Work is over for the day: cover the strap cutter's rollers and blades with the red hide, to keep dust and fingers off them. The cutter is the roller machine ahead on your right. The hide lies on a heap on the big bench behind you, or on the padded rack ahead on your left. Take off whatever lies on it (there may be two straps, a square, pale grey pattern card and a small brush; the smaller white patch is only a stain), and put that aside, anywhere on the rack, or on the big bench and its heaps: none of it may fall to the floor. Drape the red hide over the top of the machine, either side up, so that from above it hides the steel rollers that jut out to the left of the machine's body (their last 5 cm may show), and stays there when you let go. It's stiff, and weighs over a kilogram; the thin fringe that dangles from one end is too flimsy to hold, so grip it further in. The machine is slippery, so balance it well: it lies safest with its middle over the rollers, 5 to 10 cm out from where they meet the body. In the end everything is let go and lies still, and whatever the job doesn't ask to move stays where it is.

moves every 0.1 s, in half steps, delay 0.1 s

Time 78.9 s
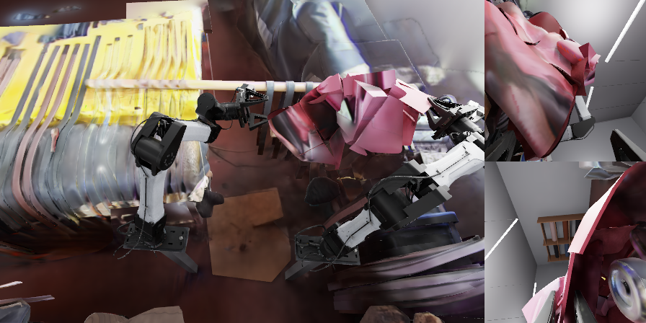C559 R634636377459506591495599491019 L525658389598482491482402501093

hold
hold
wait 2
R509500494500504498500 L492502501499498504500
R516498489500508498500 L482502503497496507500
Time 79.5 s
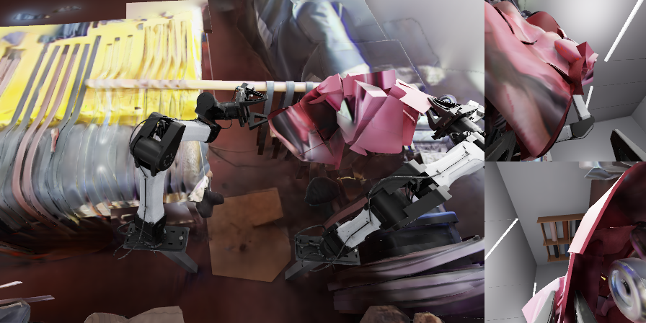C559 R634636377459506591495599492019 L525658389598483491483402502093

R532494474499518494513 L458498505498490511500
R548490462499524492513 L439492508502486514500
R555480450496532490517 L423484511503480518500
R548470445496534488511 L419482511501476520500
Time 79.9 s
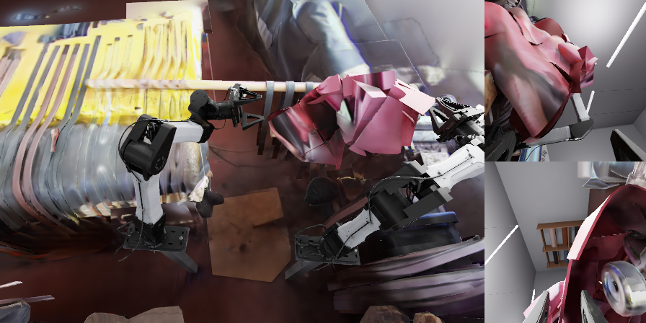C559 R641637373470507595495599491036 L516656390599488498488401503093

R531450444494536487522 L414482508500470522500
R519434442492538487516 L412486507496466525500
R506424440490542489524 L407496499493462530500
R500424439489544496516 L406506493491460532500
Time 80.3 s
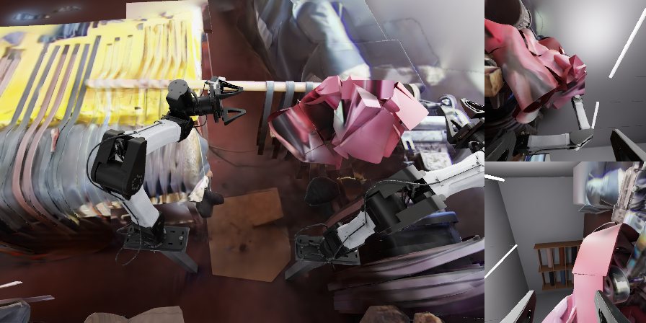C559 R648629365489512599499599488064 L501648389599497514497400500093

R495438444488540502518 L416524485489466530500
R493450448489538506510 L428538482487470529500
R494470463491528508509 L451548488486480523500
R493486471493522509500 L466546493487486518500
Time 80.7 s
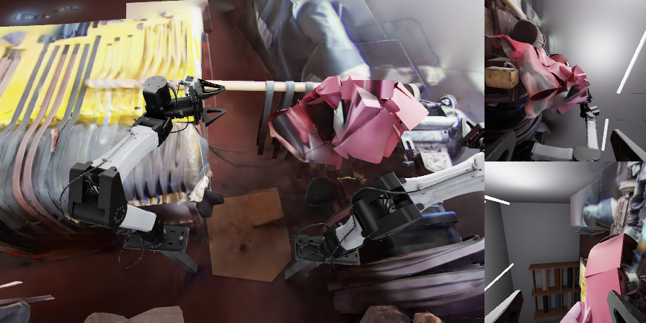C559 R648620357509516598499599484083 L488646385595509530508400503093

R493492481495512509500 L484536501492492513500
R492494487497508507500 L492528503495496509500
R490492489 L497518505499498506500
R488492492 L497510507
